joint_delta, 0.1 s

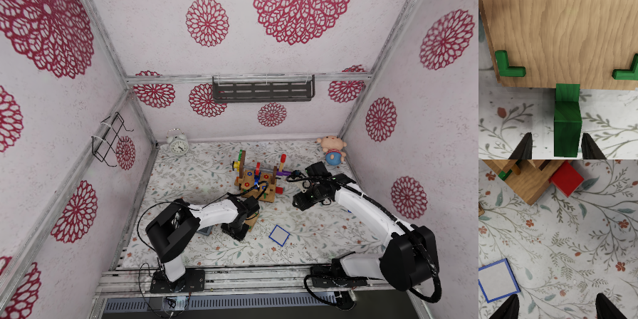R joints 18 77 57 -53 -8 -10, 263 -196 134, 26 22 -94, 50 -87 -6, 61. L joints -53 101 57 -49 0 -23, 171 86 24, -1 4 -100, -51 -86 -3, 41. Camera -133 65 891, 64 -1 -77, -3 -100 -1

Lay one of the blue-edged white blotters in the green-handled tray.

R500500500500500500499 L500503506515509500501
